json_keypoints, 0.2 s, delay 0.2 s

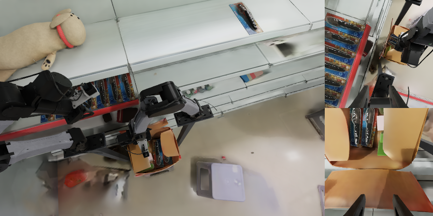R -23 10 -85, 9 -1 -100, -4 100 -1, 41. L 55 162 271, 15 -40 -90, -94 -34 0, 30. Camera -233 -52 816, 37 -10 -92, -27 -96 0
{"right": {"points": [-34.1, 11.4, 34.0, -21.8, -20.1, -85.1, -24.1, 40.7, -85.8]}, "left": {"points": [37.7, 209.9, 379.3, 31.6, 153.1, 270.8, 79.0, 170.4, 270.8]}}

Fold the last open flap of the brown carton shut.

{"right": {"points": [29.6, 0.9, 43.6, 43.0, -30.1, -75.4, 42.8, 29.6, -76.0]}, "left": {"points": [37.5, 210.0, 379.3, 31.6, 153.4, 270.8, 78.6, 170.5, 270.8]}}
